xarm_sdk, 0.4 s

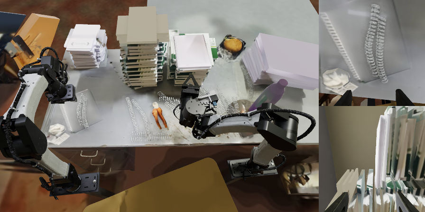R 325 -139 249, 97 -23 3, 3 -2 -100, 59. L 343 408 150, 13 1 -99, 6 -100 0, 54. Camera -144 24 911, 48 -3 -88, -9 -100 -1
right.set_servo_cartesian([324.6, -138.7, 248.9, -88.3, -0.6, -103.5])
right.set_gripper_position(536)
left.set_servo_cartesian([343.3, 408.0, 150.5, 179.9, -7.7, 3.3])
left.set_gripper_position(485)

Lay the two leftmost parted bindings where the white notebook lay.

finish()
